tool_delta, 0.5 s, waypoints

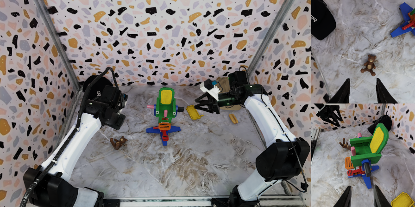R 204 576 497, -86 48 19, 22 1 98, 33. L -166 644 447, 1 89 46, 91 18 -38, 40. Camera 867, 2 76 65, 100 -3 0

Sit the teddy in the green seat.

R501499495497500499501 L442475539462491516501
